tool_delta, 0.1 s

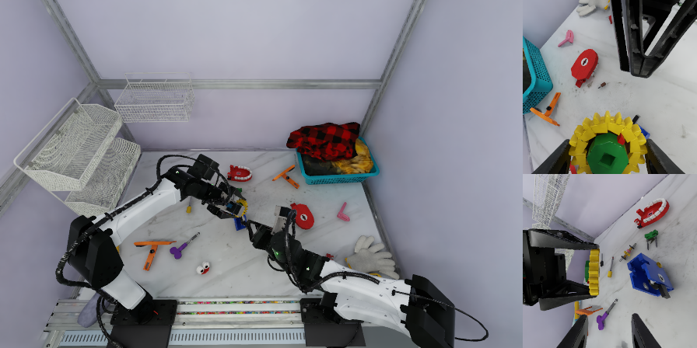R -20 684 327, -58 29 76, 60 78 16, 39. L -76 679 389, 71 71 -1, -46 45 -77, 64. Camera 883, 0 79 62, 100 -1 0

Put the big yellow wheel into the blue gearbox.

R506488502506508506499 L498500502500500499459
